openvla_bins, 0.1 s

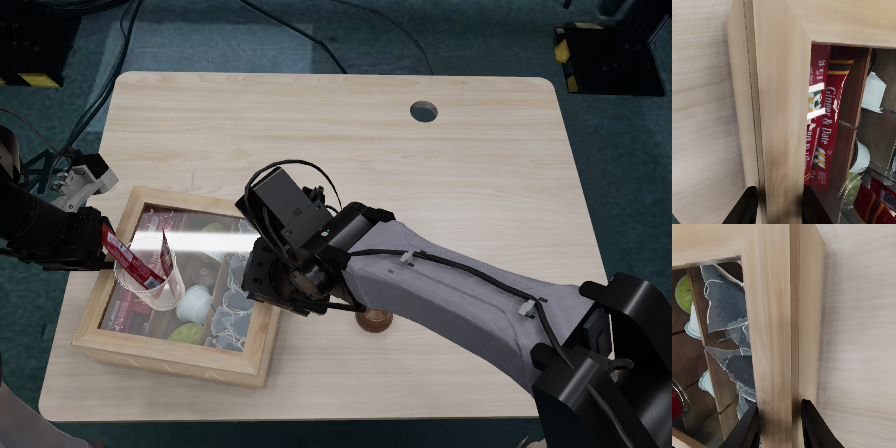R -85 82 683, -40 26 88, 89 34 31, 31. L -295 48 694, 41 42 81, 90 -6 -42, 31. Camera 727, 3 -47 -88

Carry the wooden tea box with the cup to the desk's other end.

128 128 127 128 128 128 57 128 128 127 128 128 128 57
